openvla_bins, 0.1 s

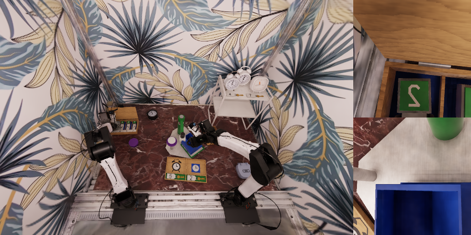R 96 164 886, -56 31 77, 75 -21 63, 50. L -473 65 1031, -18 1 98, 98 -11 18, 20. Camera 887, 3 -62 -79

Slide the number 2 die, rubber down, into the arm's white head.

128 128 128 128 128 128 104 128 128 128 128 128 128 12
